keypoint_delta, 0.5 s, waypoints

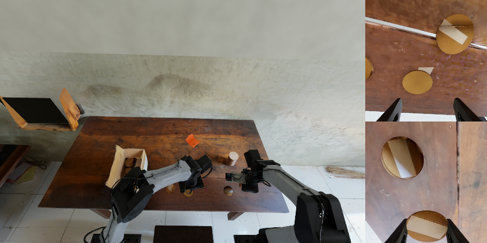R 342 819 297, 0 100 7, 19 -7 98, 48. L 65 814 282, 8 100 2, 97 -8 21, 66. Camera 867, 2 74 67, 100 -3 0

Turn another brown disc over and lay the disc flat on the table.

R501510496498496493496504480 L496511496488507499480495494
